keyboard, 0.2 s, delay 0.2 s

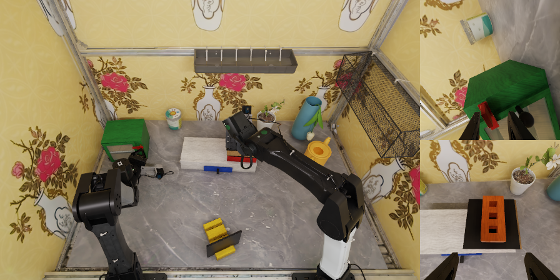R 119 656 568, 7 66 75, 100 -1 -8, 74. L -298 797 599, 3 23 97, -38 90 -20, 30. Camera 894, 0 76 65, 100 0 0

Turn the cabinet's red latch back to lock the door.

L> a1 r8 s9 q1 l4 z19
